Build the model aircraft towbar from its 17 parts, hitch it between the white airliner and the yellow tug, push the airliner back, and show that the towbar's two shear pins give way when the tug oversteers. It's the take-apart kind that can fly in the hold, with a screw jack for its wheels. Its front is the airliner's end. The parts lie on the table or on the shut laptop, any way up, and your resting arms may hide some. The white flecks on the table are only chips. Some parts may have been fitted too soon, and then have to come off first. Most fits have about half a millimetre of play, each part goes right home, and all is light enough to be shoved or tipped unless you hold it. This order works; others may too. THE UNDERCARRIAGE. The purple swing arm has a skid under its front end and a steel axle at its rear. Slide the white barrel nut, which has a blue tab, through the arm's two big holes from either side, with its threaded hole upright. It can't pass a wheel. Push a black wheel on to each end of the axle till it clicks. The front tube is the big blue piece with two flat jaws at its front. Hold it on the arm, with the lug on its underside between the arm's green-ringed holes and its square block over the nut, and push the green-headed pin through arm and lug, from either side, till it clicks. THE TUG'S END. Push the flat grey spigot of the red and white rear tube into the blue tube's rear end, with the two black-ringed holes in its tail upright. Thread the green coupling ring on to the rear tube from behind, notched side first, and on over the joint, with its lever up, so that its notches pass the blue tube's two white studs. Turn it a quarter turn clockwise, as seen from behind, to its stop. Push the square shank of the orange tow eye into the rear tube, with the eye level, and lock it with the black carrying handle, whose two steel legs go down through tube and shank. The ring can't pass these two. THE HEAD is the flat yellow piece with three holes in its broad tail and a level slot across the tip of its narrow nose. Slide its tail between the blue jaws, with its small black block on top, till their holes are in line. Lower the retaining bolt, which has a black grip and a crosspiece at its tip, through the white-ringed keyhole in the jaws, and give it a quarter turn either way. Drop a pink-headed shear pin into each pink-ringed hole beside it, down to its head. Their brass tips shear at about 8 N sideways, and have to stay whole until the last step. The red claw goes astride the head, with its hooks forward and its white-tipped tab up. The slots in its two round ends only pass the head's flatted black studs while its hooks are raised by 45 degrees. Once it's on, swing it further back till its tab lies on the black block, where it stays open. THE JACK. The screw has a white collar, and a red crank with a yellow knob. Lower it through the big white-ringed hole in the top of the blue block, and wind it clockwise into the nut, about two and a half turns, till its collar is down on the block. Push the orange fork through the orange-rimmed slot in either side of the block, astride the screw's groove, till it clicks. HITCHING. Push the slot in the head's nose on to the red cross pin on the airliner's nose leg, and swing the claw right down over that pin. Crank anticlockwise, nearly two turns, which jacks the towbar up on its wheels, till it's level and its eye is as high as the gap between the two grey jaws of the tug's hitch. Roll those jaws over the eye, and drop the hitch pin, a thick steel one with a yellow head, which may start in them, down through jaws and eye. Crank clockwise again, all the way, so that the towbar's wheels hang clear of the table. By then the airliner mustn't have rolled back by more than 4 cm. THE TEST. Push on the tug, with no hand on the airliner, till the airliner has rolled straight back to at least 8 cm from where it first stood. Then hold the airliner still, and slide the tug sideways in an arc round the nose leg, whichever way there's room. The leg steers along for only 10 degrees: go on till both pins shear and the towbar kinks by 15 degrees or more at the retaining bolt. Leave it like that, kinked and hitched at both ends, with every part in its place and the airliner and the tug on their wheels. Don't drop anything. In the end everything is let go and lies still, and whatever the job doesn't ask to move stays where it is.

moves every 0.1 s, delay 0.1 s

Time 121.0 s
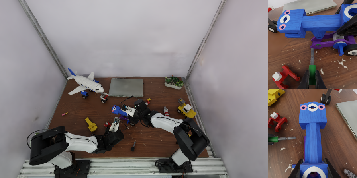C551 R491703355438568540538481591036 L472712339515551584596514474012

R495508495
R494507495
R495506496498499501490
R497505498497500501490
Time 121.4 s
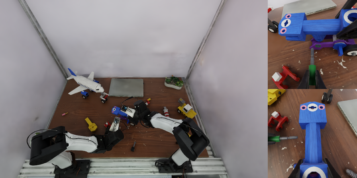C551 R491704354438568540538481591036 L473712339515551585596514474012

R498506500495500502490
R498506500492499503490
R497508500490498504490
R497508501488498505490
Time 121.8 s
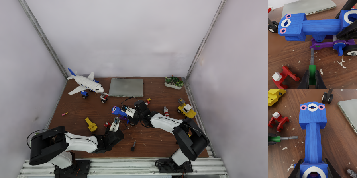C551 R491704354438568538538484591036 L473711339515551585596514474012

R495508502488498505490
R495509502488498504490
R496511501490498503490
R497514499490499502490
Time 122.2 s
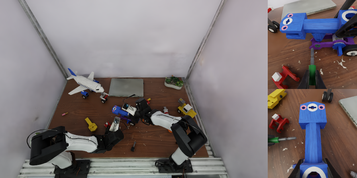C551 R491705356434568533538492592036 L473711339515551585596514475012

R498514497492499501490
R497514497493499500490
R498514496493499499490
R498513496493499499490
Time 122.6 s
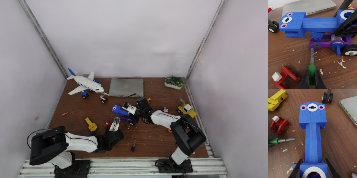C551 R491705356433567532538494592036 L473711339515551585596514475012

R498513496493499499490
R498514496493499499490
R500513495494500498490
R502513494495500497490
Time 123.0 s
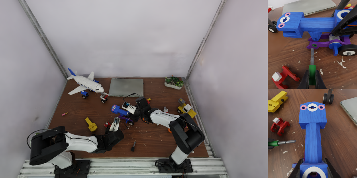C551 R490705357431566531538496593036 L473711339515551585596514475012

R504513493495500497490
R505513494495501497490
R500500500500500500490
hold
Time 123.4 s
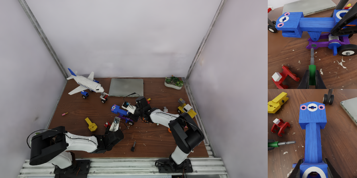C551 R489705357431566530538497593036 L473712339515551585596514475012

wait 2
R500497499502500498490
R499494498503501496490
R498493498506502494490
R497492498509502492490
R497491497510502493490
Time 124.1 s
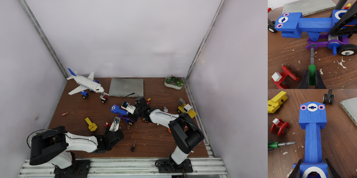C551 R488705357434567532538494592036 L473712339515551584596514475012

R496491496509501494490
R497491495508500496490
R498491496507499497490
R500491497505499498490
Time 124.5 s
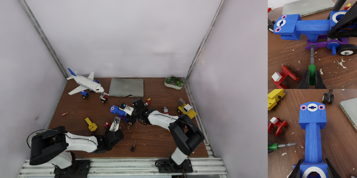C551 R487705356437569536539488591036 L473712339515551584596514474012

R500491497504499499490
R500491498504499500490
R500491498504499500490
R500491498504499500490
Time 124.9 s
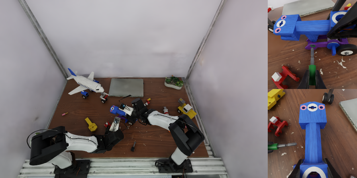C551 R487705356438569536538486591036 L473712339515551584596514474012

R500491498504499500490
R500491499503500501490
R498492502503500502490
R497491504503500503490
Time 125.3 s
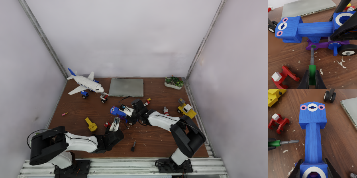C551 R488705354439571536538485591036 L473712339515551584596514474012

R496492504503500503490
R496492504503500503490
R497492504503500502490
R497494504503500502490
